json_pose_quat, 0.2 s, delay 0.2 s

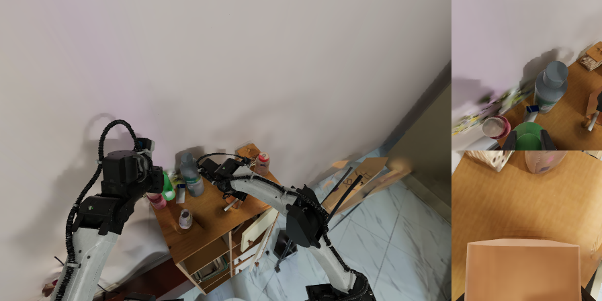R 384 -16 102, 40 -27 -87, -60 -80 -3, 70. L 340 240 327, 79 -16 -58, -20 -98 0, 19. Camera -47 47 866, 63 -3 -78, -8 -100 -3
{"right": {"position": [0.384, -0.016, 0.102], "rotation": [0.067, 0.916, -0.311, 0.243], "gripper": 0.070}, "left": {"position": [0.340, 0.240, 0.327], "rotation": [0.045, 0.886, -0.091, 0.453], "gripper": 0.019}}

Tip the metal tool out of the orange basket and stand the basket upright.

{"right": {"position": [0.401, -0.008, 0.133], "rotation": [0.038, 0.892, -0.323, 0.315], "gripper": 0.028}, "left": {"rotation": [0.044, 0.886, -0.090, 0.453], "gripper": 0.000}}
